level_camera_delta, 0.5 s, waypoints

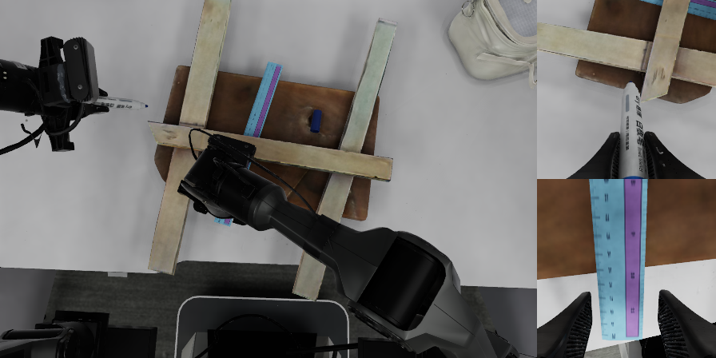R -68 791 131, 0 100 0, 95 -1 -30, 42. L -242 630 255, 39 89 23, 12 19 -97, 15. Camera 859, 0 98 22, 100 0 0

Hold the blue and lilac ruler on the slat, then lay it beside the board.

R500499500500501500483 L500500500500500500485
